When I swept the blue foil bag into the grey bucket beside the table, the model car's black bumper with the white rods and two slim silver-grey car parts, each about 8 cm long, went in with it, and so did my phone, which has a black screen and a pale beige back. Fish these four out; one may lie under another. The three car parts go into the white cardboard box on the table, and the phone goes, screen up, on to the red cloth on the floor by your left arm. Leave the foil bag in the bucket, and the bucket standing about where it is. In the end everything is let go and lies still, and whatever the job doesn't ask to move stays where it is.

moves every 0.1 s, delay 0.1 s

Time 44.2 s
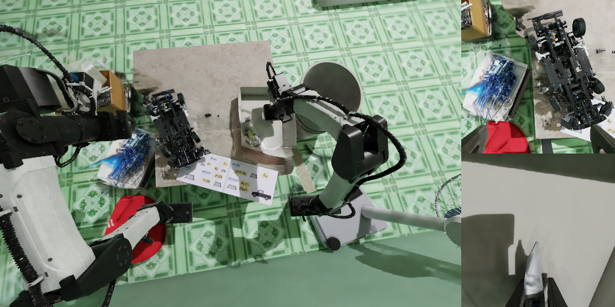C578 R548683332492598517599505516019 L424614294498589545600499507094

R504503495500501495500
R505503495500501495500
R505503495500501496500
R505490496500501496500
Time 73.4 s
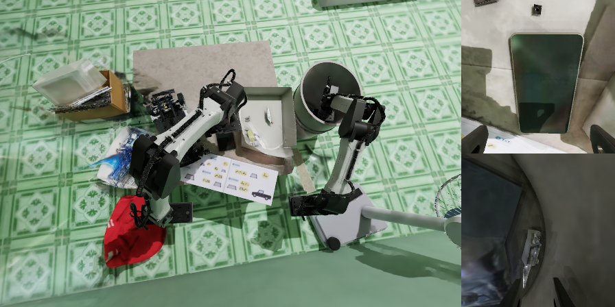C578 R637734349532595501593468483028 L496672309499600501597501523094

R500509500 L506527506
R500509499 L506526506
R499507499 L506524506
R499508500 L505525504
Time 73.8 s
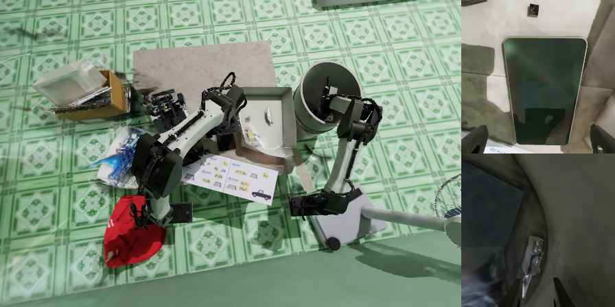C578 R637737350532595501594468484028 L496675310499600502597501523094

R499508500 L504525503
R499508500 L504525503
R499508500 L504525503
R499507500 L504523503
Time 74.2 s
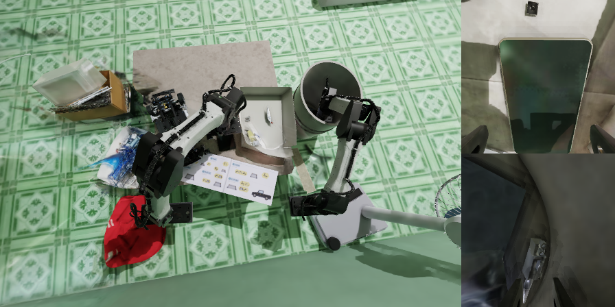C578 R637739349532595500594468485028 L496679310499600502597500523094

R498505500 L504520503
R498503500 L504518503
R498502501 L504516503
R498502500 L503516502
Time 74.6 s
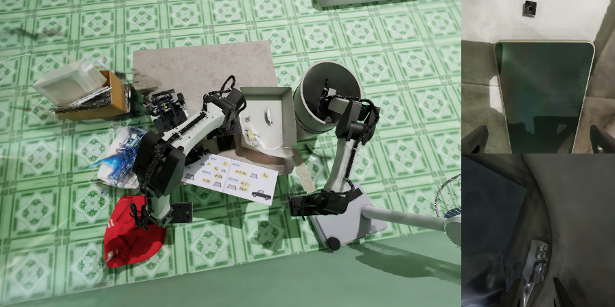C578 R637740349532595500594468485028 L497680310499600503597500523094

R498502500 L503516502
R498502500 L503516502
R498502500 L503516502
R498502500 L503516502
R498502500 L503516502
R498502500 L503513501
R498502500 L502507500
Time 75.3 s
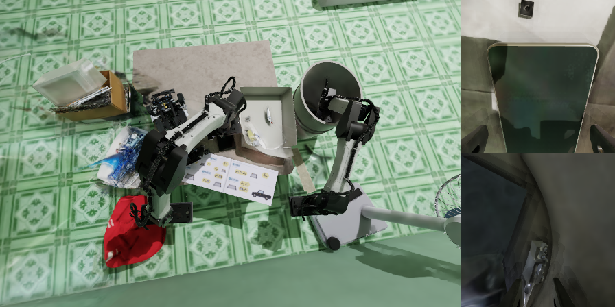C578 R637740349532595500594468485028 L497683310499600502597501523094

R498502500 L502502500
R498502500
R498502500
R498502500
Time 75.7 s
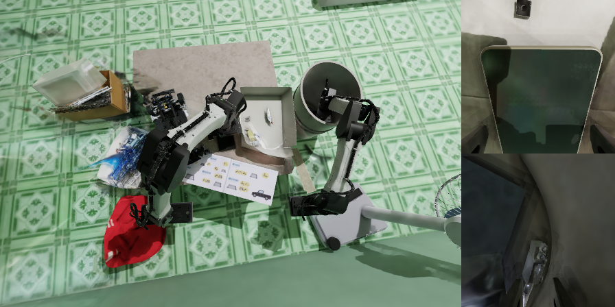C578 R638740349532595500594469485028 L497684311499600502597500523094

R498501500
R498501501
hold
hold
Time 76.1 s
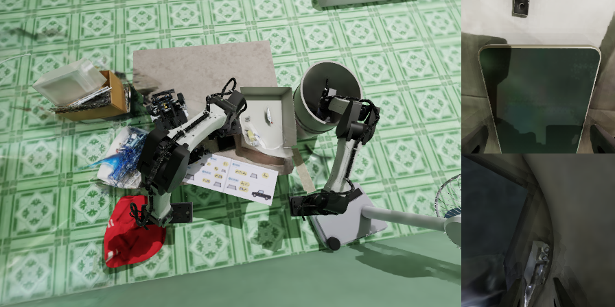C578 R637740349531595500594470484028 L497684310499600502597500523094

hold
hold
hold
hold
hold
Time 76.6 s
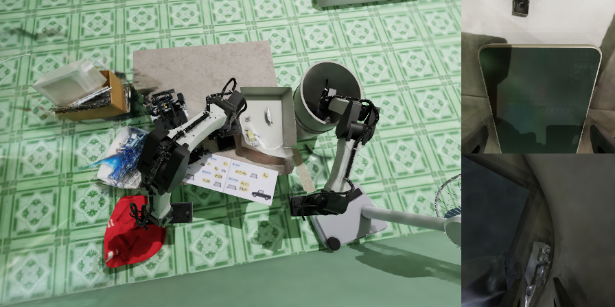C578 R637740349530595500594470484028 L497684310499600502597500523094

hold
R500502500 L500501500
R500505500 L500502500
R499506500
R499507499 L500502501
R500507500 L500503501
R499505502501500502494 L500503500500500500494
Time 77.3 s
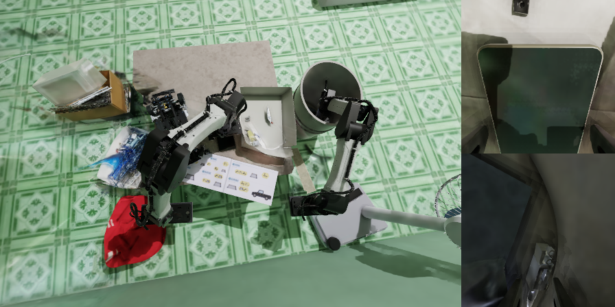C578 R637742349530595499594470485028 L497685310499600502597500523094

R499503502501501504494 L500502500499500500494
R498503501501501504493 L500502500499500500493
R498503500501502504500
R498503499500502503480 L500501501499500500460
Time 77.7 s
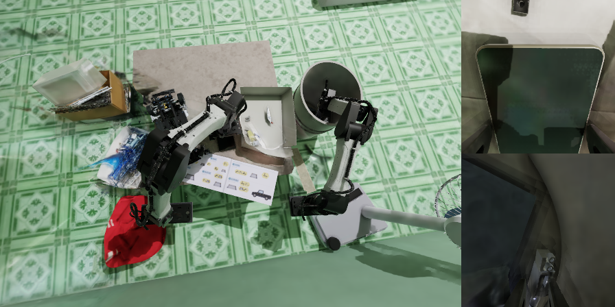C578 R637743350528596501595473484020 L497685310499600502597500523086

R498503499500501502481 L500501501500500500460
R498503498500501502489 L500501500499500500460
R498503496499501501489 L500501500499500500460
R498503496499501501489 L500501500499500500460
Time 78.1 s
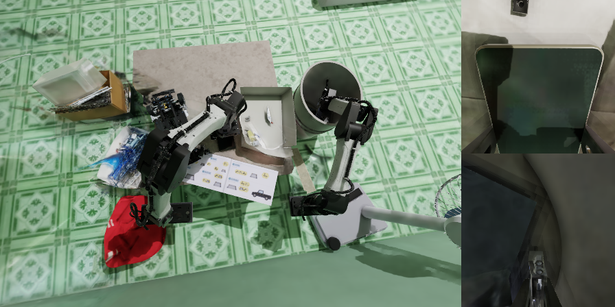C578 R637743351527596502595474483012 L497685310499600502597500523076

R499503496
R499503496
R498503496
R498503496
R498503496
R498503496
R498503496
R499503496
R499502496
R499503496
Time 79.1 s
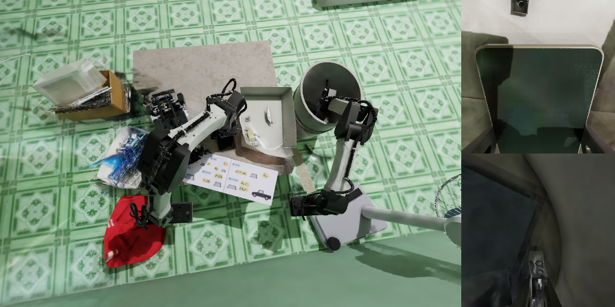C578 R637743351527596502595474483012 L497685310499600502597500523076

R499502496
R499503496
R499503496
R496496496 L500489500
R494489496 L500478501
R489476496 L497455502502496498490
R485463496 L494433503503491496490
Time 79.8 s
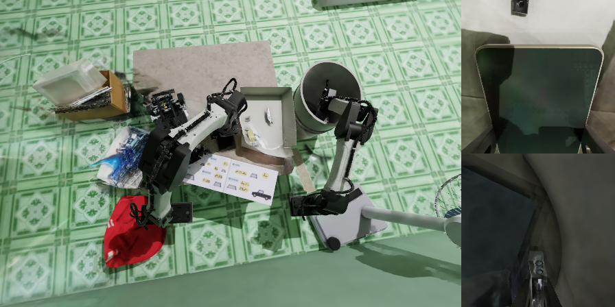C578 R637743351527596502595474483012 L497684310498600501597502523076

R483451498500500502490 L489420505505485492490
R487453504 L489428505506486492490
R486445511503498501490 L484424504507483491490
R486442511503498501490 L480426502507480490490
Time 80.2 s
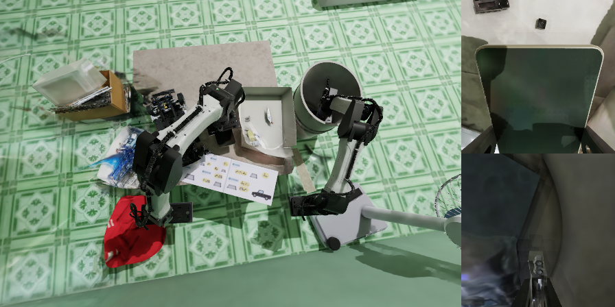C578 R634737348524597500595476482012 L495672313501600501594499533076

R483439507501497502490 L476425501507476488490
R481436506501497502490 L469426499507475488490
R481435505502497502490 L465429498507475488490
R480436503502496502490 L463438494506478490490
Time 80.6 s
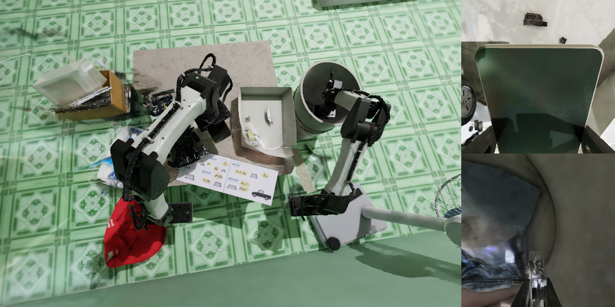C578 R631725351523597502596478484012 L487658314507600504584492553076

R479438501501496502490 L462446491505481492490
R479438500501496502490 L461454487504484494490
R478439498502496502490 L459461484503485495490
R477438498502496501490 L458467480502487497490
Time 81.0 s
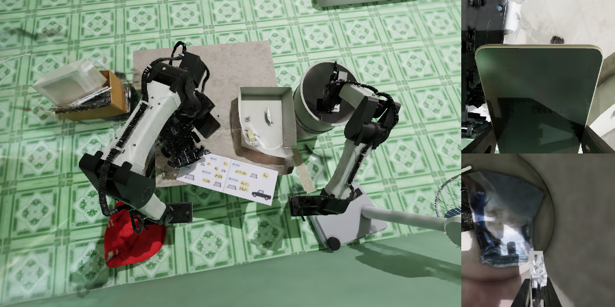C578 R627711353521598504597480486012 L475648314510599507572488569076

R476437498503495501490 L457471478502488498490
R475438496503495501490 L457475477502488498490
R475439494503495502490 L457476476502489499490
R475440492503496502490 L457477476503489499490
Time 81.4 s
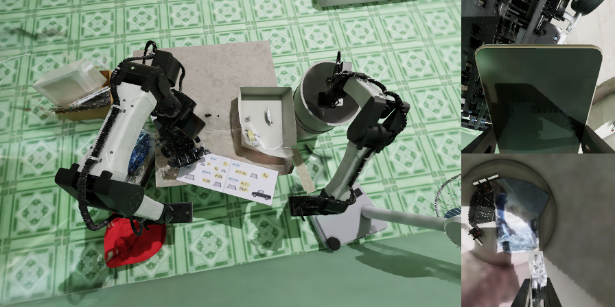C578 R622698354519598508598482490012 L461645311509599506561489579076

R475441491503496502490 L458479476503490500490
R474442490504495501490 L459481475503491500490
R473442489504495501490 L459482474503491501490
R472442488505495501490 L459483473503492501490
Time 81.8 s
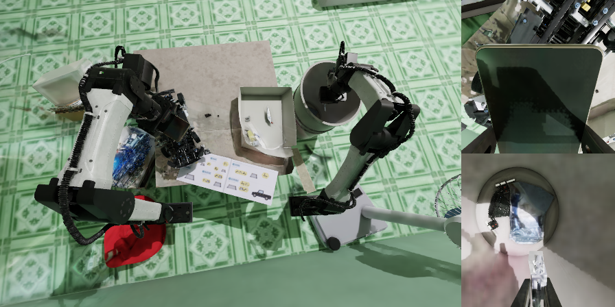C578 R616685353517598512598484493012 L447643307508600505549491587076

R472443487504495502490 L459484472503492502490
R472446486504496502490 L460485472503492502490
R472449485504496502490 L461486471503492503490
R471451485505496502490 L462487470503492503490
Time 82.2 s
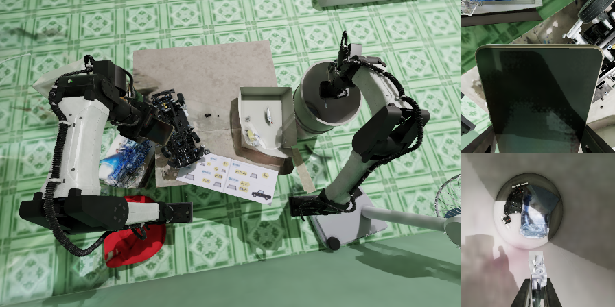C578 R609673352515598516599485497012 L433643301507600505538493592076

R471451485505496502490 L462488469502492504490
R472455484505496501490 L462488468502491505490
R473460483504496501490 L462489467502491505490
R474465483504497502490 L462490466501492506490
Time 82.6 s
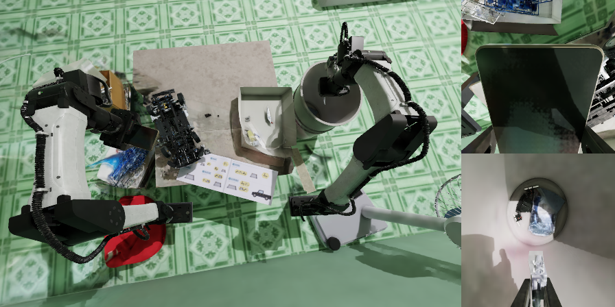C578 R602663350513597520599487501012 L420643295507600504525494597076

R475468482503497502490 L463491465501492506490
R474470480503497502490 L465492464501492507490
R473471480503497502490 L466493463501492507490
R472473479503496502490 L466493463501492508490
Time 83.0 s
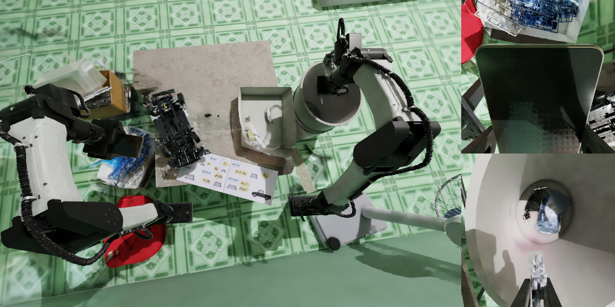C578 R595658348511597522599488504012 L408645287505600502512497599076

R472475480503496502490 L466493465501492508490
R472478479503497502490 L467496465500492508490
R472480479502497502490 L467497466501492509490
R472482479502497502490 L468500465501492509490
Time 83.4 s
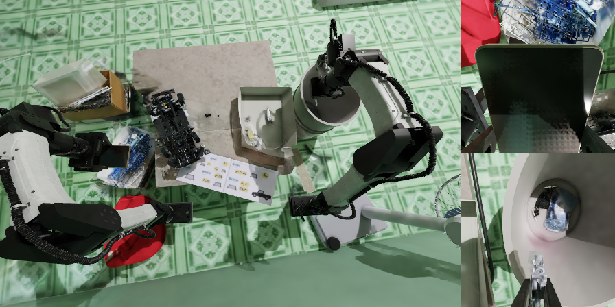C578 R587656344508597523599490507012 L397647276504600499499501600076

R472483480502497502490 L468501466501492510490
R473485479502497503490 L469502466500492511490
R473486479502498503490 L469503467500492511490
R474487479502498503490 L470505466500492511490
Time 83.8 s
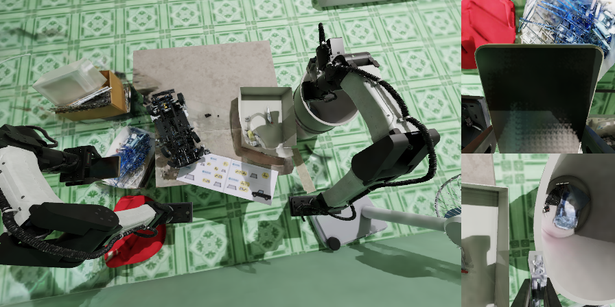C578 R579656340506597522599492511012 L387651266503600497487504599076

R474488481503497503490 L471507465499492511490
R474490481503497503490 L473509465498492510490
R475491482503497503490 L473511466498492510490
R475491484504498503490 L474513466497492510490
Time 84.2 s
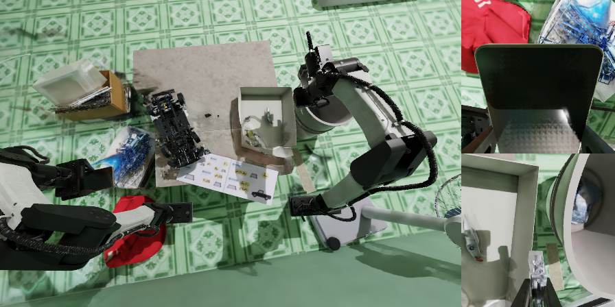C578 R572658334504598519599493514012 L380657256501600495474505597076

R475492486504498503490 L475517465496492510490
R475493486505498503490 L477520465496492509490
R476494486505497503490 L478521464496492509490
R477495485505497504490 L479522465495492509490
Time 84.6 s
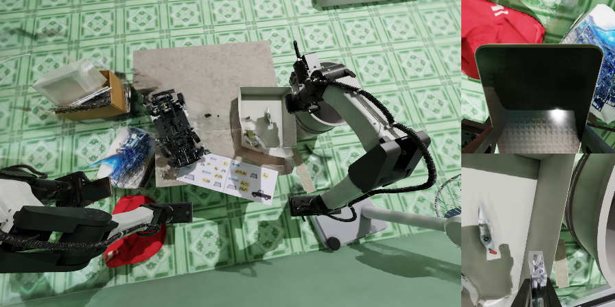C578 R566660330503599516598494517012 L375663247500600493464507593076

R478495486505498504490 L480523465495492509490
R479495486505498504490 L482525467495492509490
R479496486504498504490 L483526467495491510490
R479497485504498504490 L486528469495491510490
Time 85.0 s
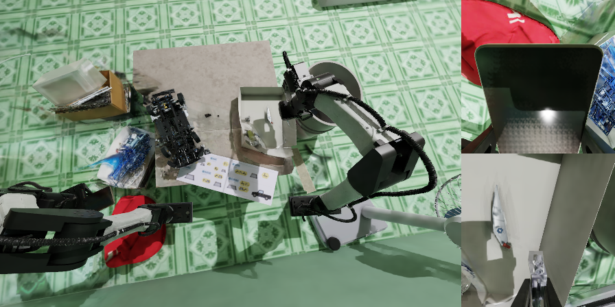C578 R560665325502599514598496520012 L372674235500599490453509588076

R480498485504498504490 L488529472495491510490
R481499484504498504490 L491531476496491510490
R481499485504498504490 L493532479496491510490
R482500486504498504490 L496533484497490510490
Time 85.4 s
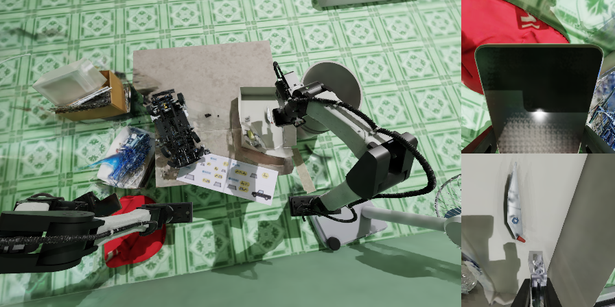C578 R556669320501599512597497522012 L372685229501599488445511583076

R482501486504498504490 L498533487497490510490
R484504488504498504490 L499533491497490510490
R485505489504498504490 L499533493497490510490
R488499494505499504490 L494520494497492510490
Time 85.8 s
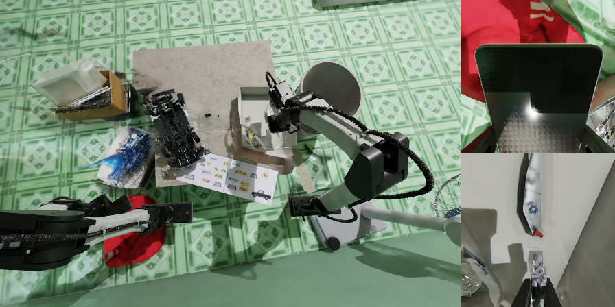C578 R552675315500600509597498524012 L377700226502599487438511578076

R490500496505499504490 L491518495497494510490
R492501498505499504490 L489516496498495510490
R493504496504499503490 L492519496498495509490
R493500497504499503490 L495512495497496507490
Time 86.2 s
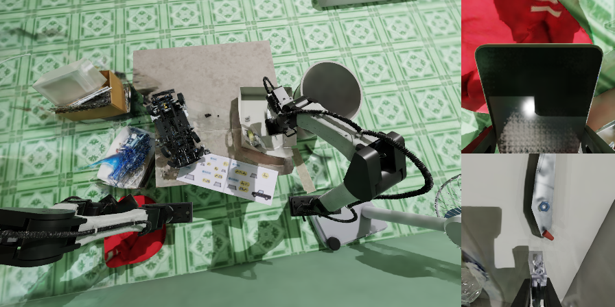C578 R551679314499600510597499525012 L377708226501599487434510575076

R492500498504499502490 L492508496497497508490
R493500499503499502490 L489505496497498508490
R495502498503499502490 L491506495497498507490
R496503497 L494506495497498506490
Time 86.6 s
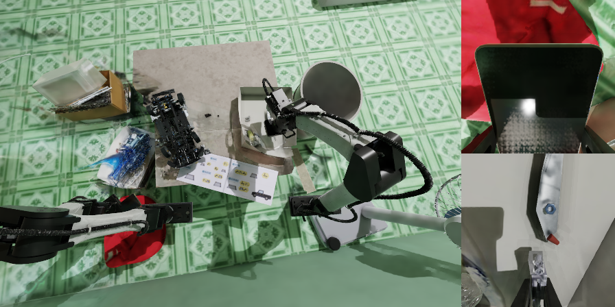C578 R550680314497599511597500525012 L378714226500599488433509573076

R497504496 L495504495497498506490
R496503496 L495503495497498505490
R496504497 L495503495497498505490
R496505496 L495503495497499505490
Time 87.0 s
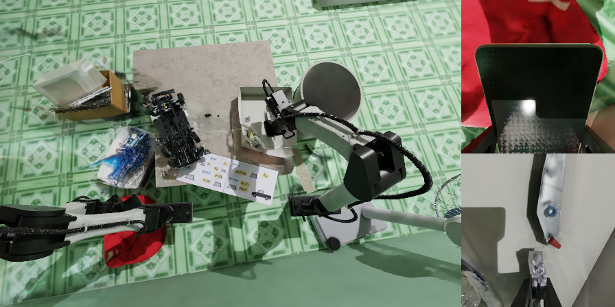C578 R549682314497599512597500525012 L378718226499599488432509573076

R497504496 L494500495497499505490
R497503495 L494497495497499506490
R497501495 L494495495497499505490
R497501495 L495494495497499505490
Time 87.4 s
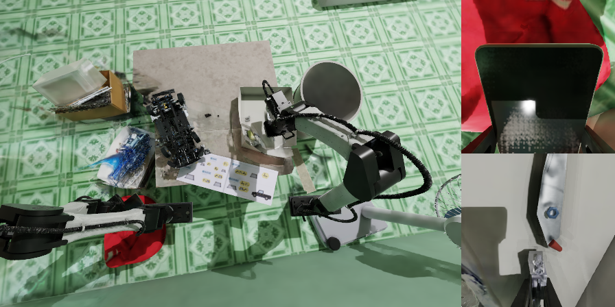C578 R549683314496599513597500525012 L378720226499599488432508573076

R497501495 L496494495497499504490
R497501495 L496494495497499504490
R497501495 L496494495497499504490
R497501495 L496494495497499504490
R497499496 L496494495497499504490
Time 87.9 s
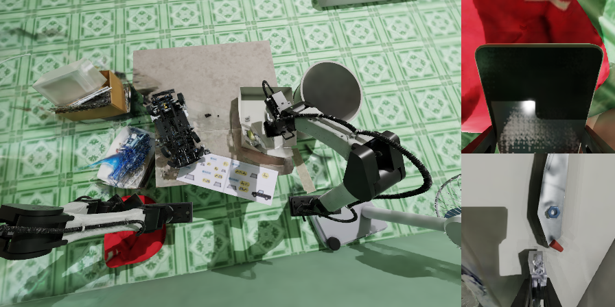C578 R549683314496599513597500525012 L377720226498599488432508573076

R497498498 L497494496497499504490
R497498497 L496494497498499504490
R497498497 L494493498499499504490
R497498498 L492493499499499504490
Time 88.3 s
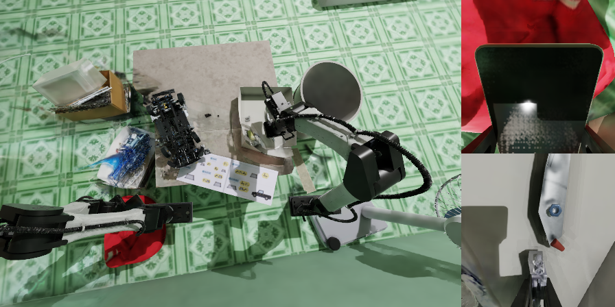C578 R549683313497599512597500525012 L379720225499599486432509572076

R498498497 L492493499499500504490
R497498497 L492493499499500504490
R497498497 L492493499500500504490
R498498497 L492493500500500504490
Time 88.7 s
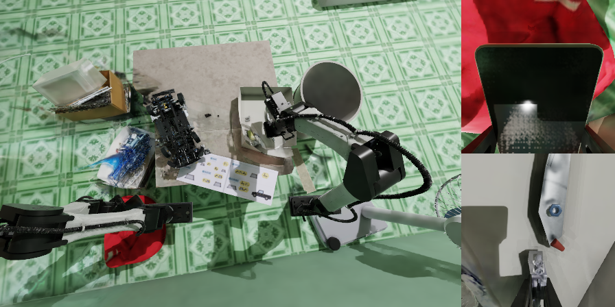C578 R549683313497599512597500525012 L378720225498599485431509572076

R498498498 L493493500500500503490
R497498498 L493493500500500503490
R497498497500499500519 L493493500500500503490
R498498497500499500519 L493493500500500503490
R498498498500499500515 L493493500500500503490
R499498498 L494494500
R499498498 L496496500
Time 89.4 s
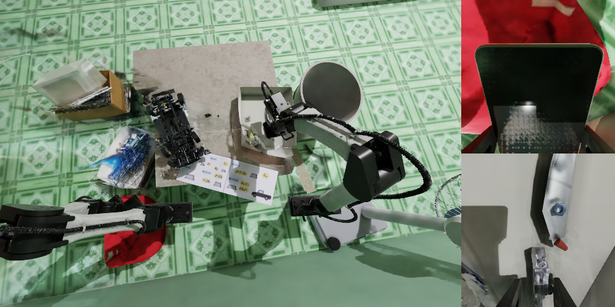C578 R549683313496599512597500525030 L377719225496599485431508572076

R499498498 L499498500
R500486499 L498502499
R500474499 L496505498
R504460505502500501500 L493510498
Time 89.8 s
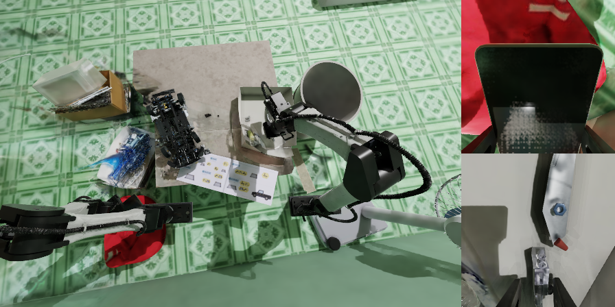C578 R549683313496599512597500525030 L377719225495599486431507572076

R508449510504500502500 L491514497
R513441512505500503500 L490518497
R512452508504500502500 L491515498
R520456511504500502500 L490517498
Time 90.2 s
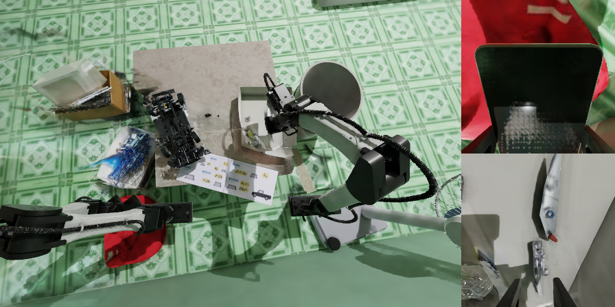C578 R549673316495599514597501525030 L376721224496599485430508571076

R524460512504500502500 L489520498
R523464512504499502500 L490519498
R525460516506499503500 L491521498
R526458518507498504500 L492523498
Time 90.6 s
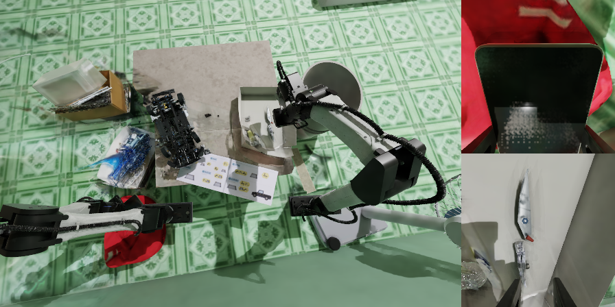C578 R555667320494599516597502522030 L374725224496599485430508571076

R531458521508499504500 L493528498
R535458523509499504500 L494530498
R536461522509498504500 L495522498
R536463522509497504500 L494514498
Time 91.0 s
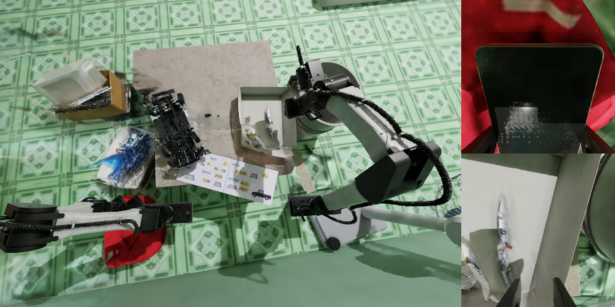C578 R564660328491597521598505520030 L374732224497599485430508571076

R537468522508497503500 L494507499
R537472522508497503500 L495506499
R537480522507496503500 L497507499
R538488522506496503500 L498507499
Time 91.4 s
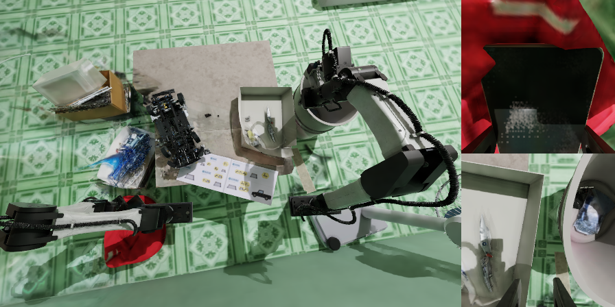C578 R576654335488595528598507518030 L373733224495599485430507571076

R537498522505496503506 L498507499
R536503523504496503506 L498507499
R533508525505495504500 L499507499
R531511529506495504500 L499506499
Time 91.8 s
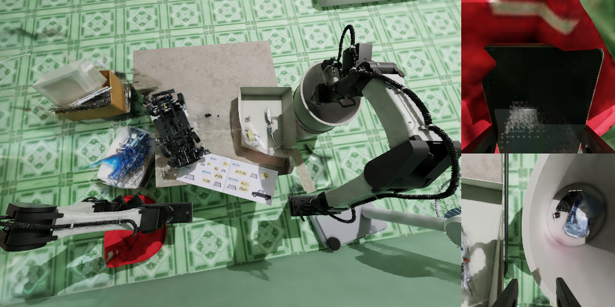C578 R588656340485595527598510518035 L373733224495599485430507571076

R527517528506494504500 L500506499
R523521528506494504500 L500506499
R519524526506493503500 L499506499
R517525525507493503500 L499506499
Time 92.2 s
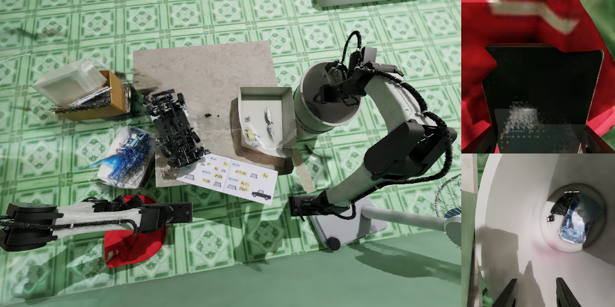C578 R596664344481595525597514519035 L373733224495599485430507571076

R515527524507494503500 L500505499
R514529522506494504500 L499505499
R512534519505494504500 L499505499
R511537517504494504500 L500505499
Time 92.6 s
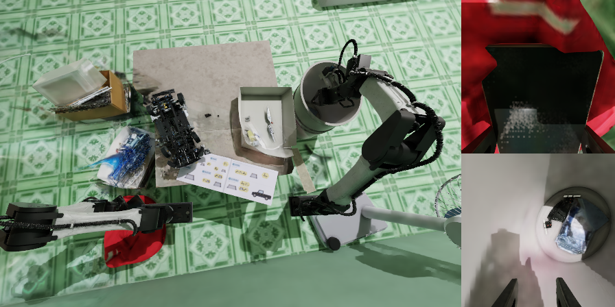C578 R600678349476594525596518523035 L373733224495599485430507571076

R509537515504494503500 L499505499
R508537514504495503500 L499505499
R506538512504495503500 L500505499
R505539510504495503500 L499505499
